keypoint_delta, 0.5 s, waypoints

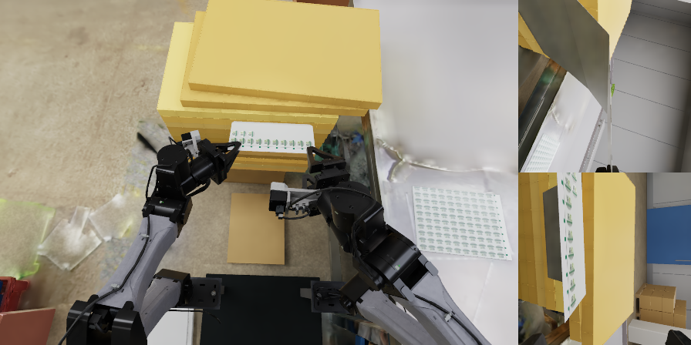R 105 559 233, -30 41 86, 3 -90 44, 73. L -54 653 324, 71 24 67, 1 -94 33, 2. Camera 916, 0 93 36, 100 0 0

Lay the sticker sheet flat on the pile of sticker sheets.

R500514502521514489512528498 L500500500500504499500496502
